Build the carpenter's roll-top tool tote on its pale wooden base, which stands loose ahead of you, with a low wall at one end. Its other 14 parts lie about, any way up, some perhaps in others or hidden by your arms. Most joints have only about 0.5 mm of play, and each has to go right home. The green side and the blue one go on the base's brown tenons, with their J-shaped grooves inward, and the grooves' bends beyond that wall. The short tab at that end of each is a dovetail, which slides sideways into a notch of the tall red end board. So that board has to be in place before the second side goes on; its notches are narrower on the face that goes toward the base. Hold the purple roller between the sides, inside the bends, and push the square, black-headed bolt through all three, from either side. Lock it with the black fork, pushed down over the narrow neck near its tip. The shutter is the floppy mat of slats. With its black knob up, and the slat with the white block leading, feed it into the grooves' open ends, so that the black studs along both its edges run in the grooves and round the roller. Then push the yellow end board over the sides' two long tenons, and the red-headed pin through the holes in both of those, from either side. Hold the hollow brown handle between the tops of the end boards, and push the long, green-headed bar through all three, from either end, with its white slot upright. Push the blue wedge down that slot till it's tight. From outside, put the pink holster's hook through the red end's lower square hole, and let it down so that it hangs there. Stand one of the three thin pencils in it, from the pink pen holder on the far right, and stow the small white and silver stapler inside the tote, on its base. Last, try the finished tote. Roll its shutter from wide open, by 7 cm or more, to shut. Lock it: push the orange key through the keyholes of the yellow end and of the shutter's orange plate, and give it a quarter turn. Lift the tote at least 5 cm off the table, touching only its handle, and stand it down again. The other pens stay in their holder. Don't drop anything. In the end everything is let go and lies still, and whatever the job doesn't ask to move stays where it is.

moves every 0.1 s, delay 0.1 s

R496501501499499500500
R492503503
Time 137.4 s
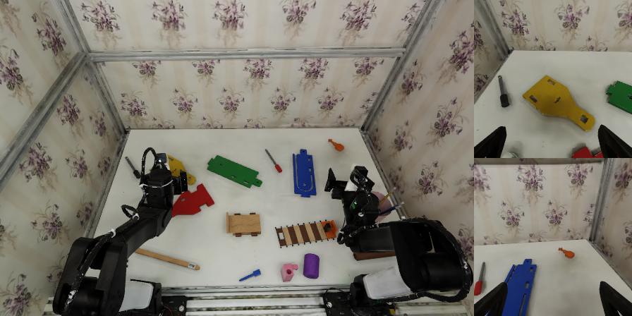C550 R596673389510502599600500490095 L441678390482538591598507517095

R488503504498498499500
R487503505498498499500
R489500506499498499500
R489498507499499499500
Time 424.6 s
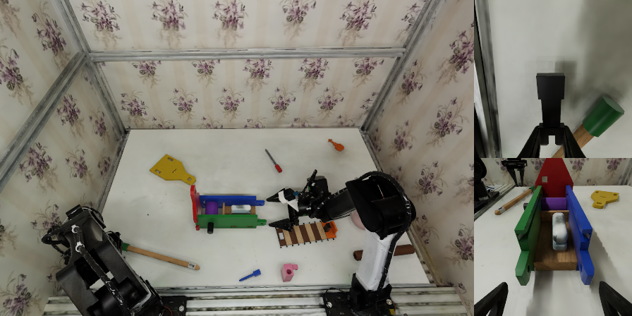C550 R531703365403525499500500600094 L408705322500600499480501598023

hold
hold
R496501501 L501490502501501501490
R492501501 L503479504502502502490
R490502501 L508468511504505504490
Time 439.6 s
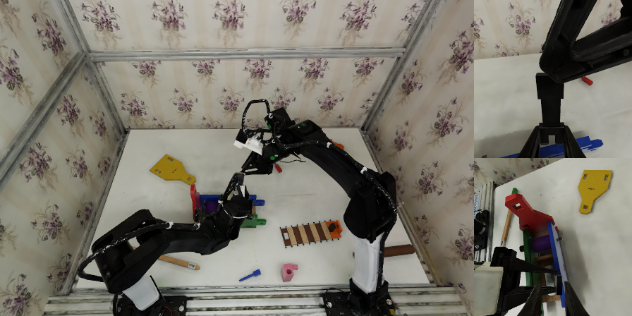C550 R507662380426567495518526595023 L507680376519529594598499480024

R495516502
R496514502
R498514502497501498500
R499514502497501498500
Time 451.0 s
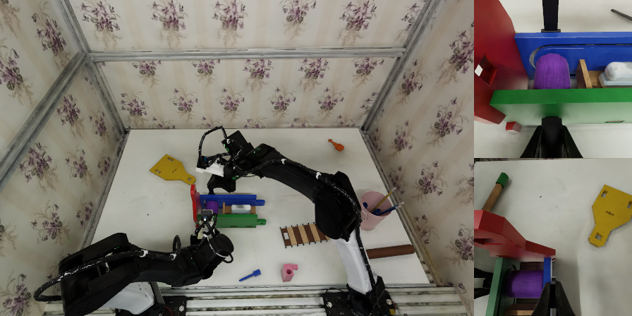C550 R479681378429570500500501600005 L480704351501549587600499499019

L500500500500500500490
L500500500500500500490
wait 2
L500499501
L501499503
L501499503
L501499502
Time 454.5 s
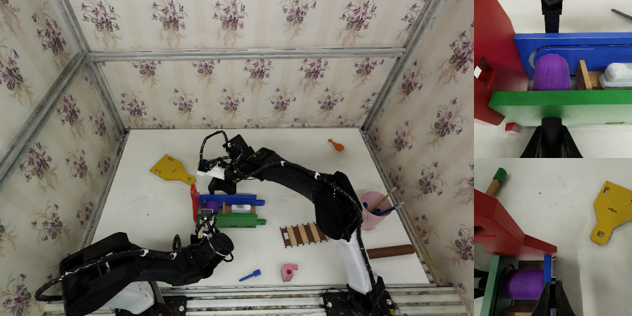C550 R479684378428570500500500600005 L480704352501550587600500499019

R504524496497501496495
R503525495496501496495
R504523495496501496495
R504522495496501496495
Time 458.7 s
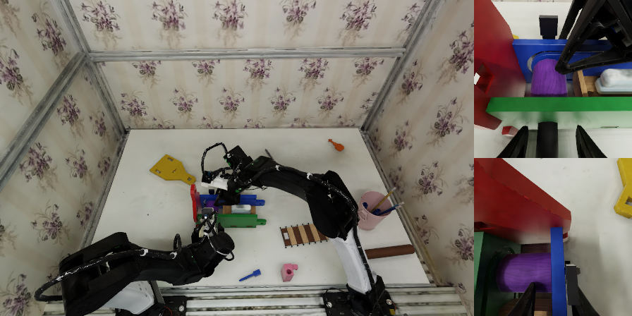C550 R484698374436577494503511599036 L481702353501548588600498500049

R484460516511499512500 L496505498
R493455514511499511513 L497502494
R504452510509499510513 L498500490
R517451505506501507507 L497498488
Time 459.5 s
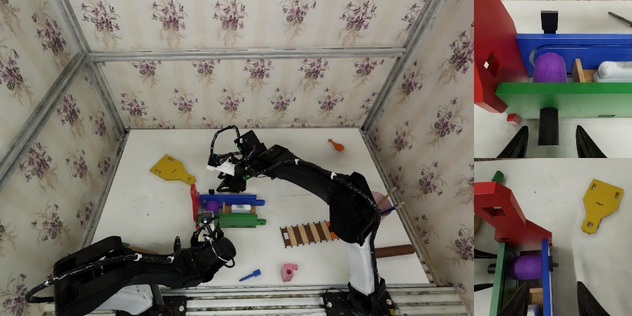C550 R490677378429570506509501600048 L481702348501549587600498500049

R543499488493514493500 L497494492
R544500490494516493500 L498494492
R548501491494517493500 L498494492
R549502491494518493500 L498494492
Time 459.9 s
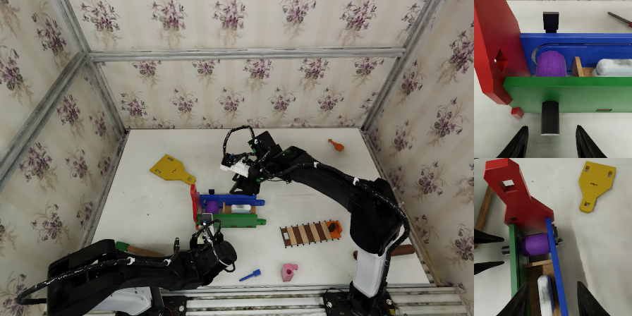C550 R503675373434574511522505597048 L480700346501549587600498500049

R549503491494519493500 L498493492
R549505490493518493500 L498493492
R550507489493518493500 L499492491499500501500
R551508489493518493500 L499492490
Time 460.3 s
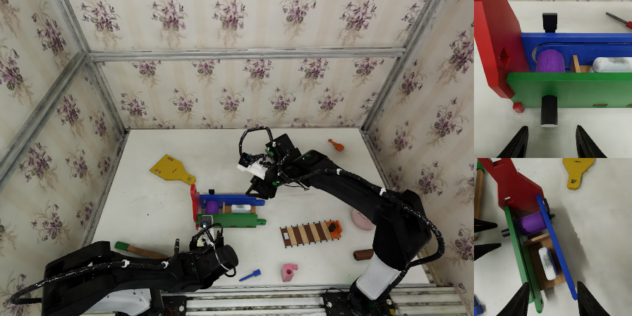C550 R515673370439577517536508593048 L481699344501549587600498500049

R551510487493518493500 L499492490498500501500
R551511486493518492500 L500492490
R551512486493518492500 L500493490497500502500
R550512486493518492500 L502492490497500502500
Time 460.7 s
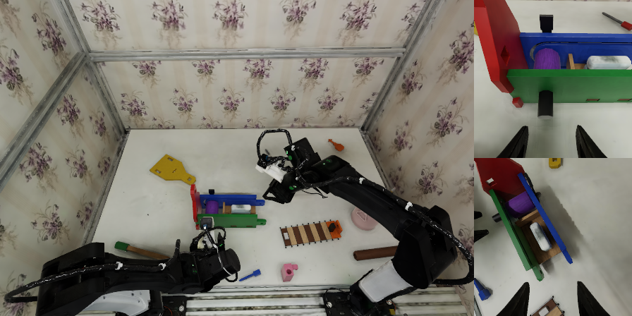C550 R531673366447581524553510584048 L482697341502551586600497499049

R551514485492518492500 L506491490496499501480
R551515484492518492500 L509491489495499501480
R550516484492518492500 L511492488494499502489
R550516483492518492500 L517493488492500503500
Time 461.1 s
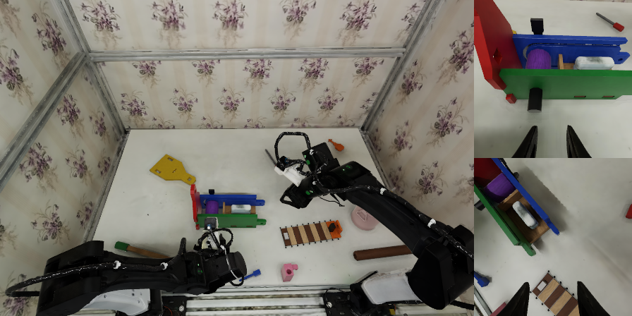C550 R546674363456585529567510573048 L487693339504553585600494499030

R550517483492518492500 L523493487491500503500
R548517483492517492500 L527493487489500503500
R548519482492517492500 L530495488488500503500
R547520482491517492500 L531497489487499503500
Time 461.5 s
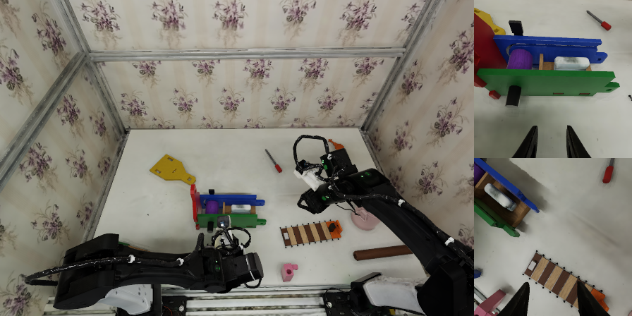C550 R558675360464588532578510562048 L497689337504557582600493500030

R546520482491517493500 L530498490487499503500
R545521482491517492500 L532499491487499504500
R546523482491518492500 L532500492487499504500
R540522482491516493500 L528502493487499505500
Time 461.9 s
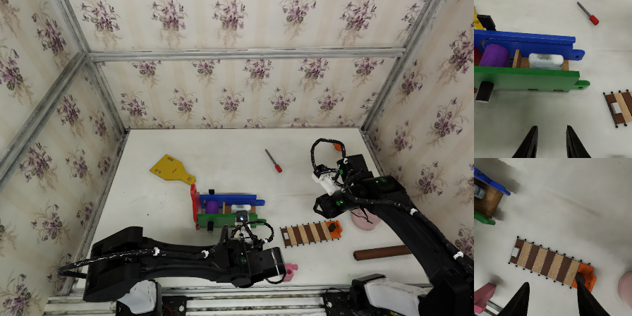C550 R573679356476592532589508544048 L512686336504565576600491503030

R539524484491516493500 L527503494487499505500
R537525485492516493500 L528503495487498505500
R531524486492514493500 L522504495488498505500
R525525488493513494500 L524506496488498506500
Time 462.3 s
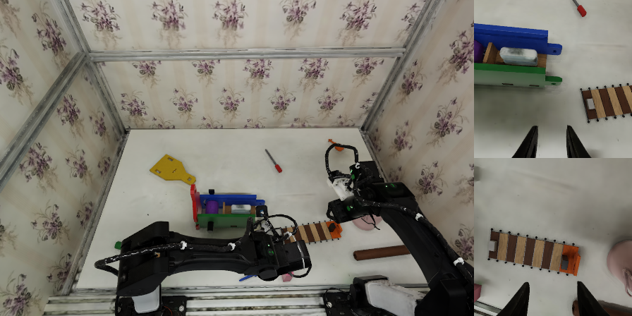C550 R584685352486594530596505529048 L526685336504571570599490505030

R520525492494513494500 L523507497487498507500
R516522494495511495500 L517507498489498507500
R511524498496508496500 L517510500488497507500
R507528502497506497500 L516512501487496508500
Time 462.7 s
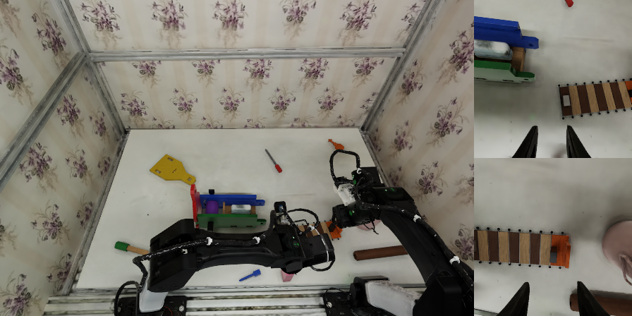C550 R587689351492596527598503520048 L537685337502576565599491507030

R506526501497505497500 L511511501489497507500
R505519500498504497500 L508517502489497507500
R504510501499503498500 L503519501488497508500
R504508500 L508519503488496507500
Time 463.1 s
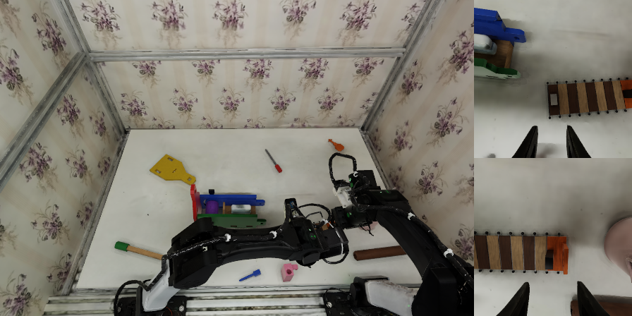C550 R588694351494596526599502517048 L544687338500580560599492510030

R504509498 L505518502490497507500
R504509497498501498500 L495519500491498508500
R503508496 L490518498492498507500
R502505497 L489517499493499506500
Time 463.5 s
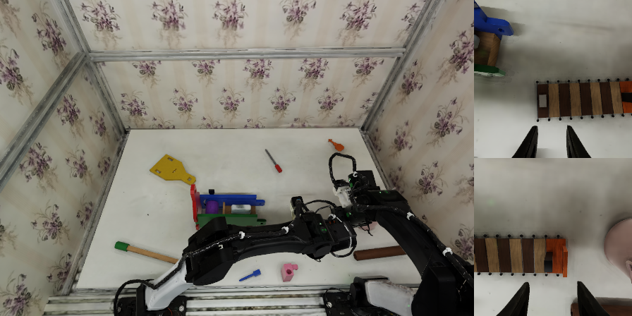C550 R588695351494596526599502516048 L549691340498583555599494513030

R501502499 L490516500494499505500
L491517501495499505500
L492519500495499506500
L492522500495499506500
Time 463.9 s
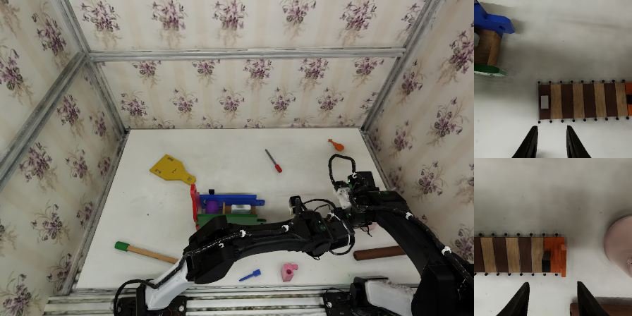C550 R589696351495597525599501516048 L549693341496584554599495515030

L492520500495500506500
L492515499495500505500
L491511499495500504500
L491511498496500505500
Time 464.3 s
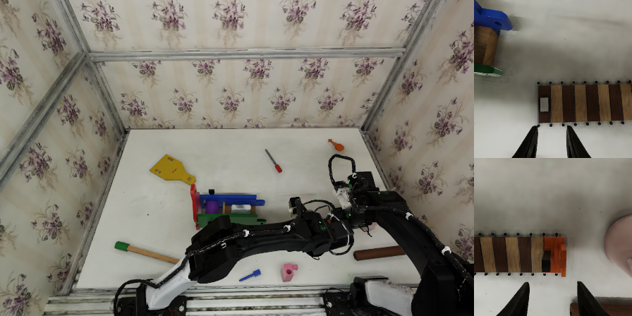C550 R589696351495597525599501516048 L549695342495585553599496515030

L491511497496500505500
L491510497496500505500
L491510498496500505500
L492508498497500504500
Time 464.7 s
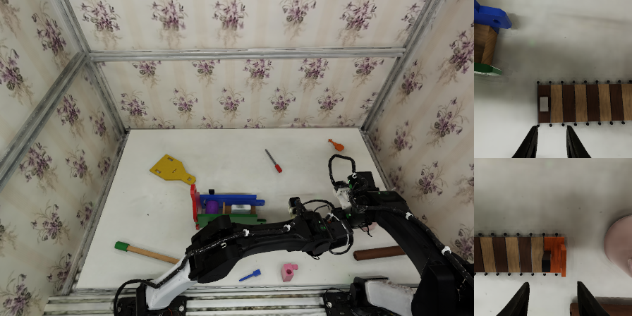C550 R589696351495597525599501516048 L548696342495586552599496516030

L493506498498500504500
L496502498
hold
hold
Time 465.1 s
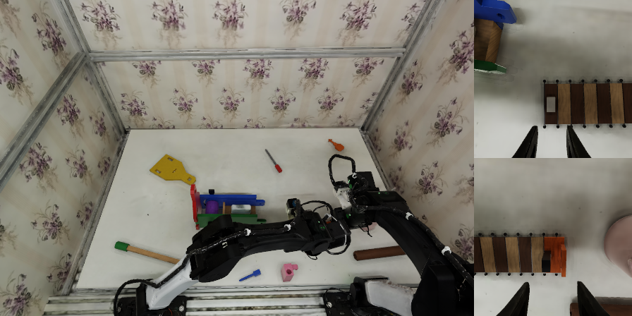C550 R589696351495597525599501516048 L546699341491586550599501516030

L502497500
L502497500
L503497501
L503497500
L503498500
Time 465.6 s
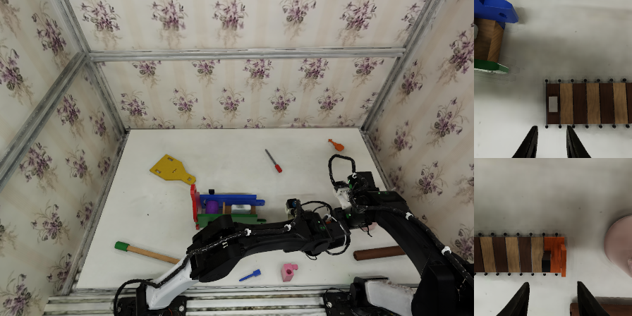C550 R589696351495597525599501516048 L546698341491586550599501516030

L502498500
hold
hold
hold
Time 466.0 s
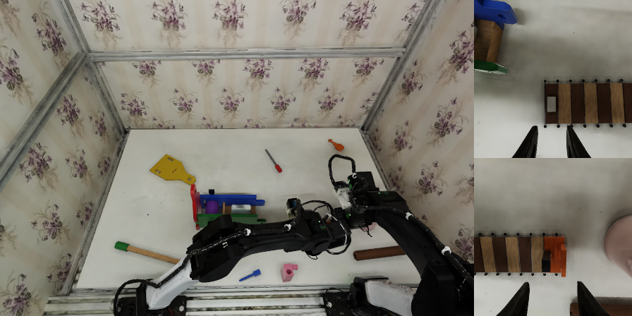C550 R589696351495597525599501516048 L547698342492586550599500516030

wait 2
R500508502 L499509504
R501517504 L498517507
R500523506 L498524509
R499523509 L497528511
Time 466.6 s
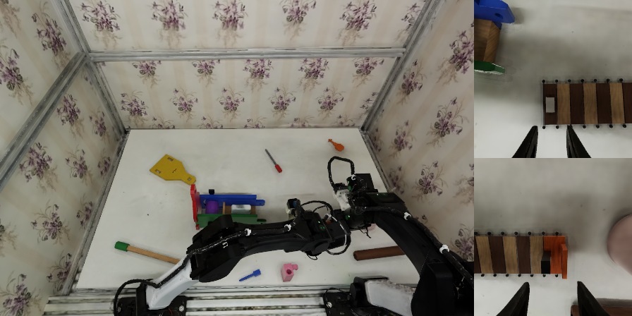C550 R589700350495597523599501516048 L546701342492586550599501515030

R499519511503500500500 L498527512
R499517513504500500500 L499525512
R499515512504500500500 L500521510
R499513511504501500500 L501518509
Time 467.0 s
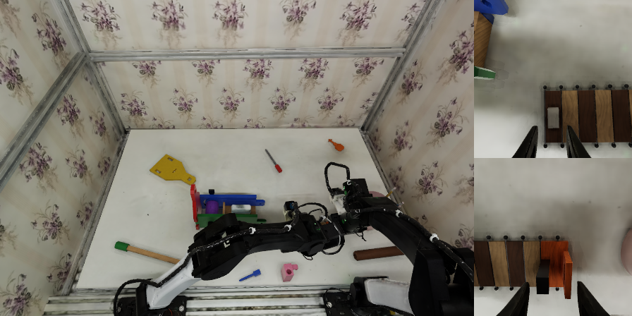C550 R589707351495597523599501516048 L545708344491586550599502515030

R499507510504501500500 L501513507
R499502509503500500500 L500509505
R499499508 L498506504
R499500506 L497506503
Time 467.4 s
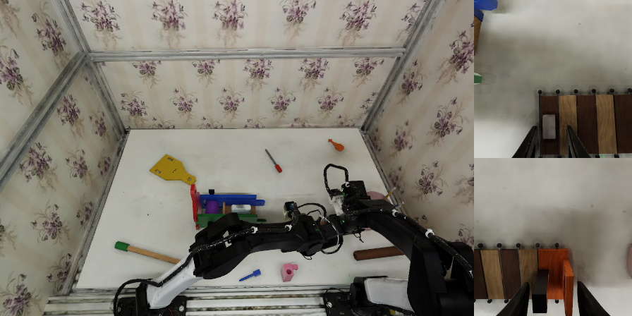C550 R589709352495597524599501515048 L546709345492586550599500515030

R499499505 L496506503
R499499505 L497504503
R499499504 L499501502
R499499504
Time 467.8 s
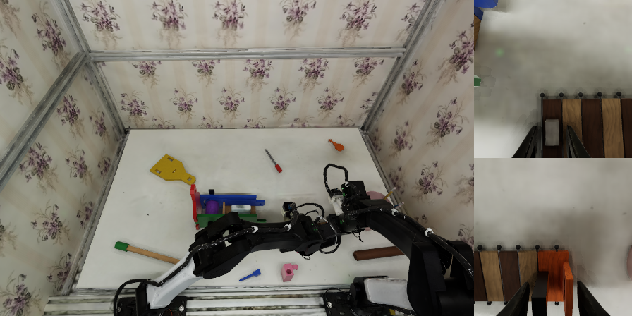C550 R589709352495597525599501515048 L545711346491586550599501516030

R499498503501500500471 L501499499500501499471
R500498502501500500471 L500499499500501499471
R500498502501500500484 L500499499500501499489
R500498502501500500488 L499500498500500500489
